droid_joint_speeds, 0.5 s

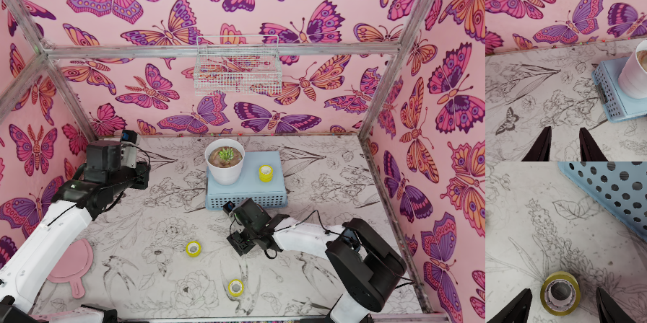R joints 44 94 48 -14 1 0, 269 -47 40, 37 34 -86, 68 -73 1, 68. L joints -13 73 67 -31 -2 -1, 379 228 258, 78 -14 -60, -18 -98 0, 30. Camera -125 -51 892, 63 -1 -77, -2 -100 0

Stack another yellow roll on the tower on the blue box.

[-0.01, 0.00, 0.01, -0.01, -0.01, 0.00, 0.26, 0.00, 0.00, 0.00, 0.00, 0.00, 0.00, 0.67]
